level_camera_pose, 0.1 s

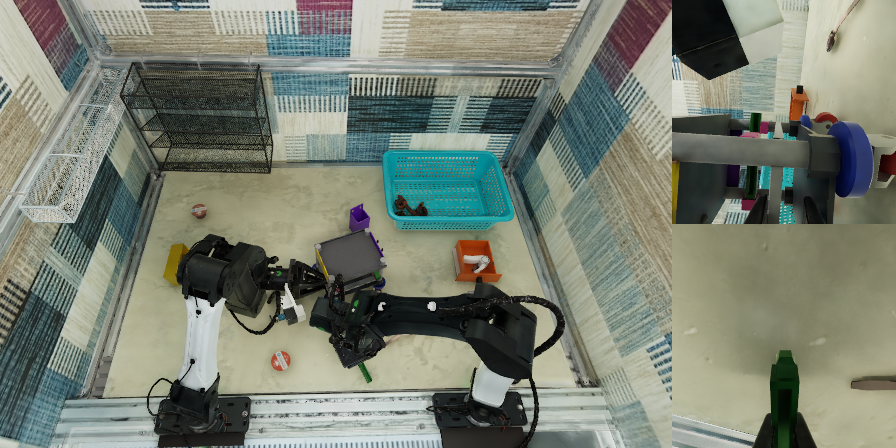R 62 939 285, 2 100 0, 90 -2 44, 12. L -15 910 457, 100 2 -5, -3 100 -7, 20. Camera 982, 1 82 57, 100 -1 0
R516735321502600500590498544012 L496727364600502495497600493020

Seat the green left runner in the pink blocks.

R516735321502600500590498544000 L493726362600502498497599490020
